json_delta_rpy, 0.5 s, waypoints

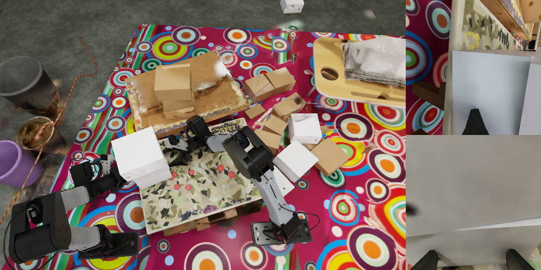R 312 97 34, -32 91 -27, 95 31 -9, 67. L 257 240 34, 48 -70 -53, 20 -51 84, 0. Camera -45 -33 933, 45 -2 -89, -7 -100 -1

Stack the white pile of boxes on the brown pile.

{"right": {"position": {"x": -11.4, "y": 8.8, "z": 48.0}, "rotation": {"roll": 1.4, "pitch": -1.3, "yaw": 1.9}, "grip": 0.74}, "left": {"position": {"x": 5.3, "y": -10.4, "z": 42.0}, "rotation": {"roll": -2.0, "pitch": -3.1, "yaw": -3.5}}}
